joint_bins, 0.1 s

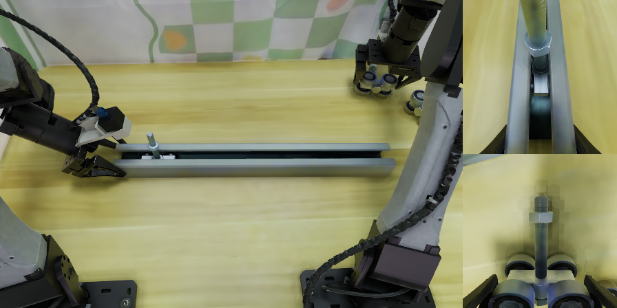R joints -18 129 104 -60 0 -5, 432 -370 33, 8 -2 -100, -22 -98 0, 89. L joints 15 105 53 -54 43 113, 252 178 25, -3 -70 -71, -100 4 1, 55. Camera -87 -3 554, 54 -4 -84, -5 -100 2

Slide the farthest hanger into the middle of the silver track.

128 128 129 128 128 128 206 128 128 128 128 128 128 37
